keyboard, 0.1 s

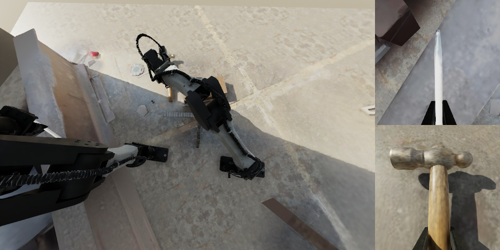R -145 541 439, -3 71 70, 100 -3 7, 23. L -521 324 66, -36 92 18, 45 0 89, 9. Camera 565, -6 98 21, 100 6 0

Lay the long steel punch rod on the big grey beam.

R> f3 x23 L> f3 x9
